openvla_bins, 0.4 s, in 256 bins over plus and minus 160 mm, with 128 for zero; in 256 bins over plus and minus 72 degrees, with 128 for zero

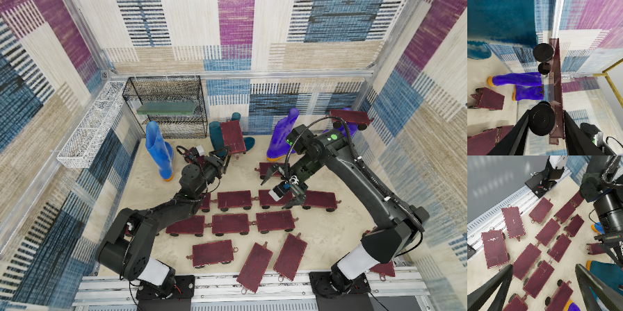R 129 122 664, -59 66 47, -65 -73 22, 92. L -24 -11 794, 60 -69 41, -3 -53 -85, 45. Camera 879, -2 -63 -78

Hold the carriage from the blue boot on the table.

128 128 128 128 128 128 255 158 208 126 122 148 164 75
